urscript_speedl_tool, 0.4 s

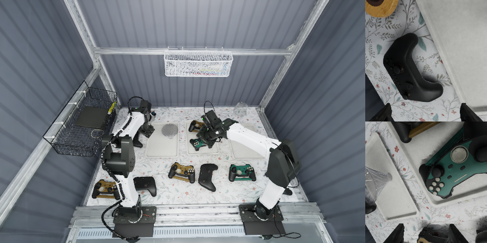R 105 721 472, -34 88 33, 76 46 -46, 48. L -243 741 536, -24 93 26, 85 33 -41, 75. Camera 867, 0 77 64, 100 0 0

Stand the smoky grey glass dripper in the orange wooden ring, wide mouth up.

speedl(in_tool([0.011, 0.110, -0.045, -0.10, -0.04, -0.16]), a=5) # right
rq_move(121) # right
speedl(in_tool([0.012, 0.028, -0.007, -0.03, 0.10, 0.30]), a=5) # left
rq_move(58) # left
